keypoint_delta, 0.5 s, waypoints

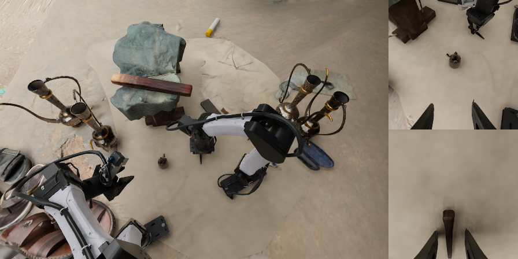R 32 810 322, 1 100 0, 100 -1 3, 31. L -233 644 177, 49 70 52, 74 -2 -67, 44. Camera 823, 0 88 48, 100 0 0

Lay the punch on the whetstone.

R500488501527500499465500497 L500500498503501498496500505
